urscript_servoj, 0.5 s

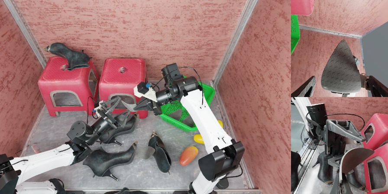R joints 21 95 105 -72 -61 -63, 269 -40 344, -10 89 -44, 99 14 8, 2. L joints -43 74 33 57 3 -105, 290 18 324, 66 -70 27, 0 36 93, 89. Camera -121 -69 891, 63 -1 -78, 0 -100 1
servoj([0.3651, 1.6555, 1.8315, -1.2522, -1.0702, -1.1029]) # right
rq_move(250) # right
servoj([-0.7590, 1.2851, 0.5828, 0.9872, 0.0588, -1.8382]) # left
rq_move(15) # left

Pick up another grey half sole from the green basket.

rq_move(255) # right
servoj([-0.7612, 1.2783, 0.5861, 0.9670, 0.0567, -1.8376]) # left
rq_move(54) # left
